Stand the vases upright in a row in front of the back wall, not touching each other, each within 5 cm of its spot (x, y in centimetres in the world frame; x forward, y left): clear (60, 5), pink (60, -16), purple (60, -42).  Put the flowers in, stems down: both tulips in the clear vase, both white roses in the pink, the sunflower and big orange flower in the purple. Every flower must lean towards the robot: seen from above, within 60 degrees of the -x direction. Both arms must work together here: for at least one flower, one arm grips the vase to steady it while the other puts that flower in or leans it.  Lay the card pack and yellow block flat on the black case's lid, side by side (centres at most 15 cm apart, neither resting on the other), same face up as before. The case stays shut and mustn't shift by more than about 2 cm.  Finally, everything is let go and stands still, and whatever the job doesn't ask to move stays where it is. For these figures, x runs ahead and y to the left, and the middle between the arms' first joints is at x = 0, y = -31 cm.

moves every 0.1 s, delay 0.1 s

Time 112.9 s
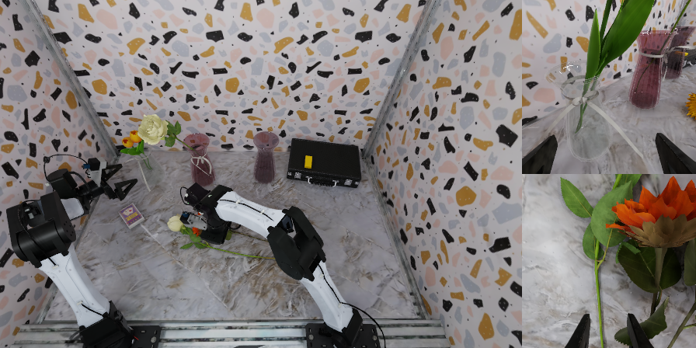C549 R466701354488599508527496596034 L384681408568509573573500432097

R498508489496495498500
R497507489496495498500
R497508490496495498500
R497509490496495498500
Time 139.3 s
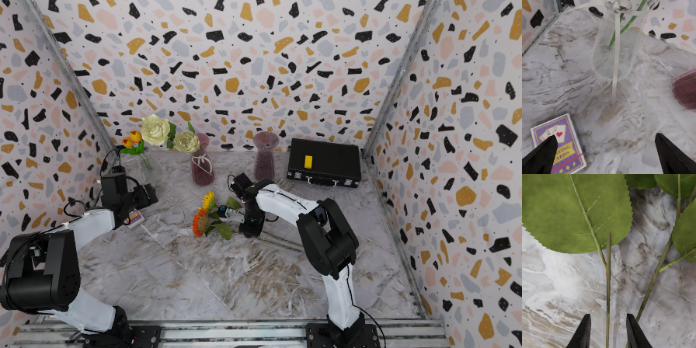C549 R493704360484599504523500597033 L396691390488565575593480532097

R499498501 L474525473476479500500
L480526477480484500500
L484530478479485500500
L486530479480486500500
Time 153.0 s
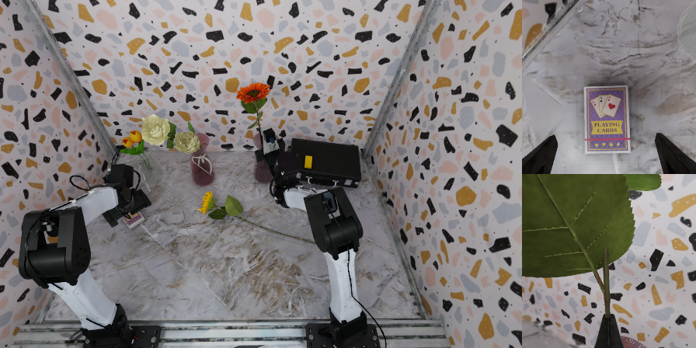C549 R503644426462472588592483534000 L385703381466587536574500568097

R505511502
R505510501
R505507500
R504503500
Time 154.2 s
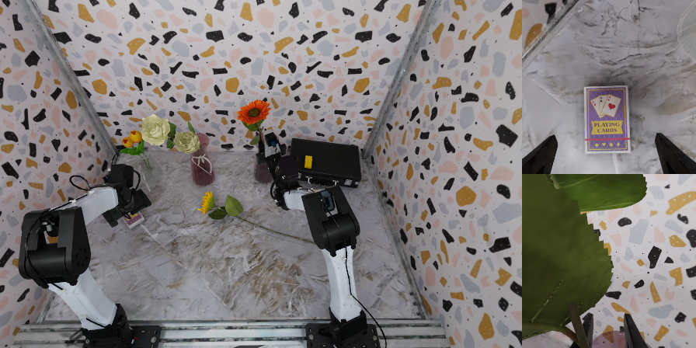C549 R504647427463469588593484534028 L385703381466587536574500568097

R499503500
hold
hold
hold
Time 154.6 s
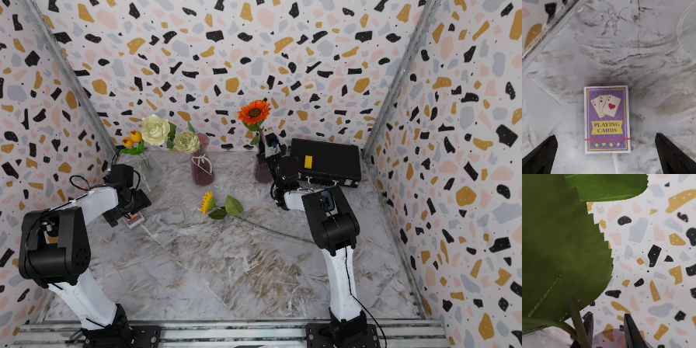C549 R504648427463470588593484534028 L385703381466587536574500568097

hold
R505501486
R511501472
R511497474
R513474468505499502500
R516457463509499503500
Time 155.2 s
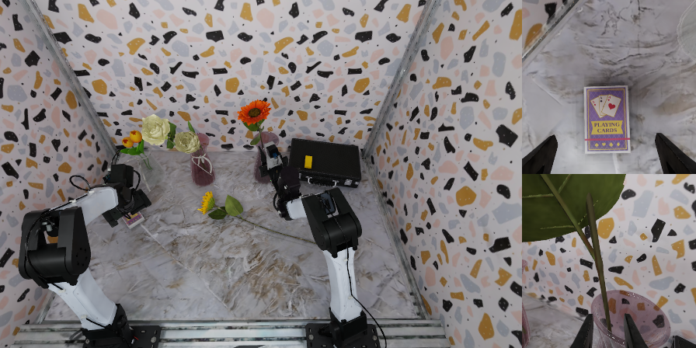C549 R506659421462479590592484535028 L385703381466587536574500568097

R518459459509500503500
R513465466503498498500
R508473473496495493500
R503485477490493488500
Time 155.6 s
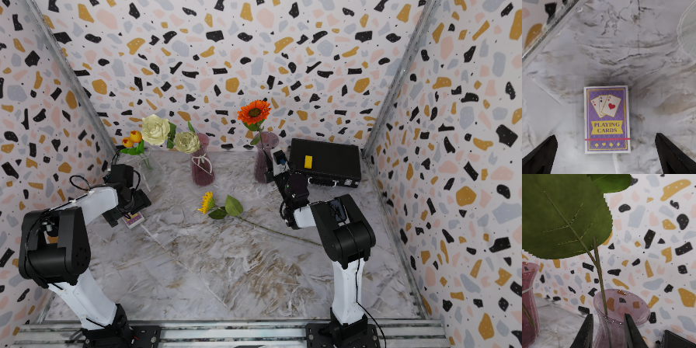C549 R511654411461478589592483536028 L385703381466587536574500568097

R499496479485493484500
R494512480481492482500
R490526480478492480500
R490533478477492479500
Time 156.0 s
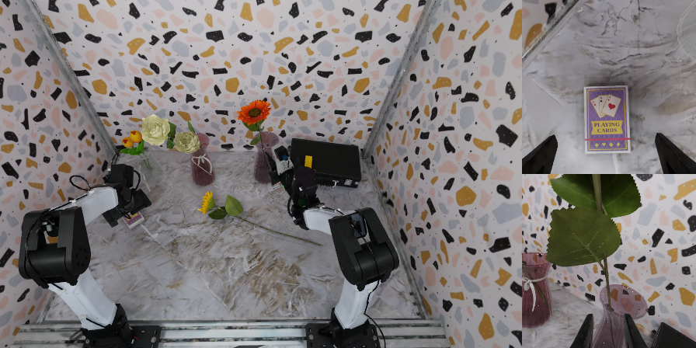C549 R511650405453494588587478544028 L385703381466587536574500568097

R489534477477491479500
R488532475478491479506
R486527475479491480506
R484521474480490481500
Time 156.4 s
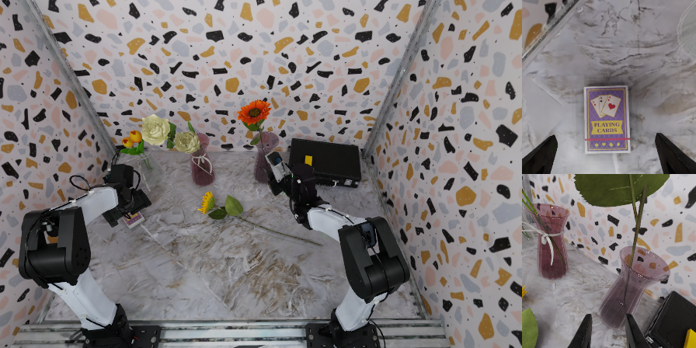C549 R510663400450525583579474555033 L385703381466587536574500568097

R484518473481490481500
R486518471481490482500
R487519470481490482500
R488521469481490481500
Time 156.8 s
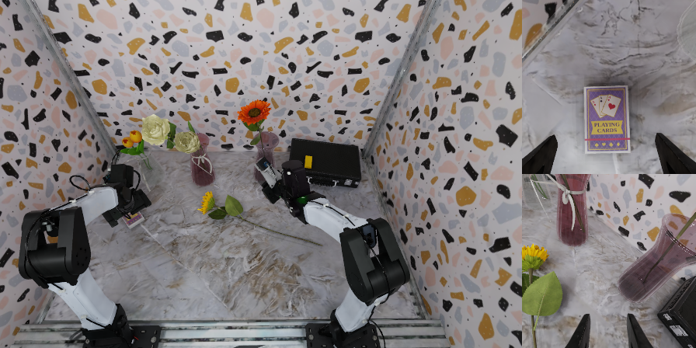C549 R505673393450550571570475567034 L385703381466587536574500568097

R489524470481490481500
R490529470480491480500
R492535470478491479500
R494535469478491479500
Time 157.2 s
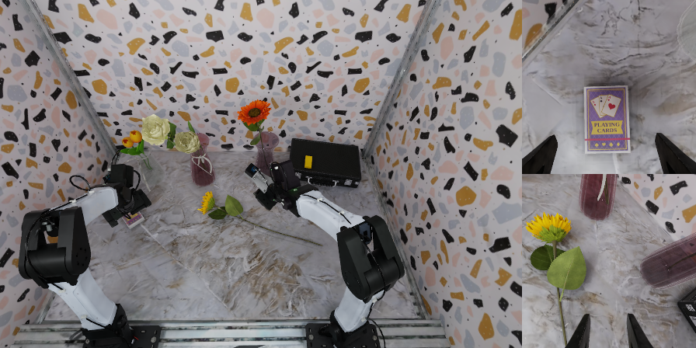C549 R501680386454569555559478578034 L385703381466587536574500568097

R495532470478491480500
R497531470479491480500
R498528472480491481500
R500519477484493485500
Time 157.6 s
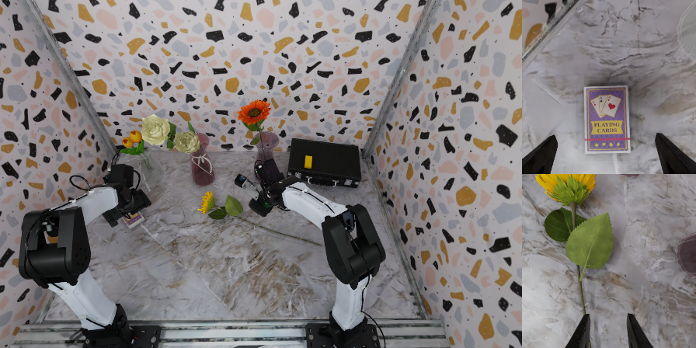C549 R498691380464586535550486586034 L385703381466587536574500568097

R502515480486493486500
R503512483487494487500
R501511485488493488500
R501510484489494489500
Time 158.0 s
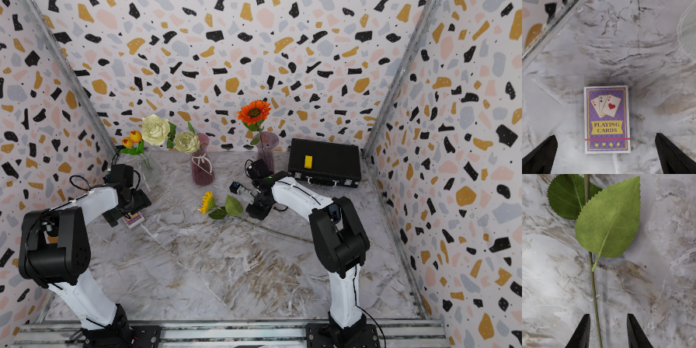C549 R497698377473594521545493589034 L385703381466587536574500568097

R502508485491494491500
R502505487493495493500
R502503490494495494500
R501503491495495494500
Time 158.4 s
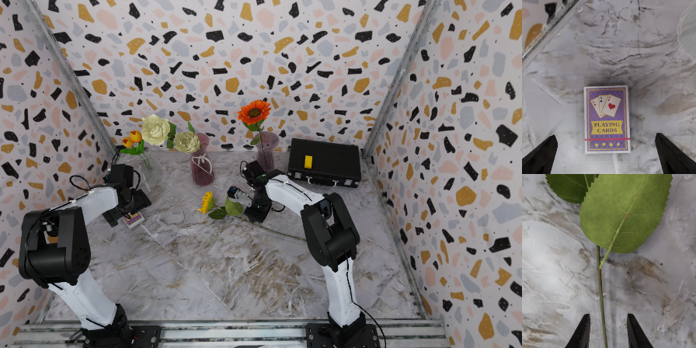C549 R497703375479597513542497591034 L385703381466587536574500568097

R500503492495495494500
R500501491496495495500
R500498492497496496500
R500495492497496497500
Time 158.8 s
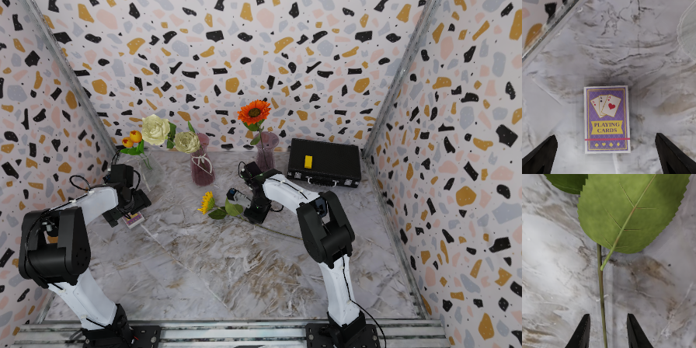C549 R497705375482598509541499591034 L385703381466587536574500568097

R500494493498497498500
R500494493498497498500
R500495493498497498500
R499495494499497498500
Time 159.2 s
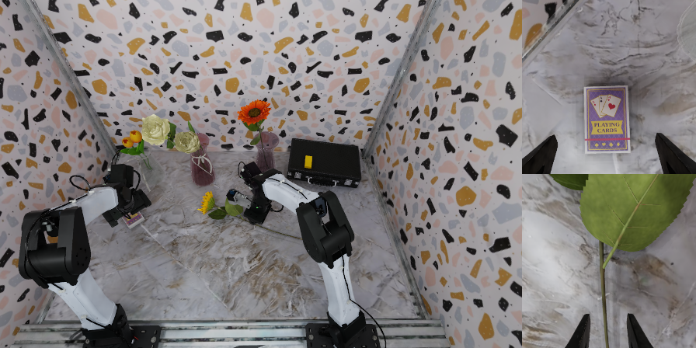C549 R498705374483598508540500592034 L385703381466587536574500568097

R499496497
R500497498
R501498499
hold
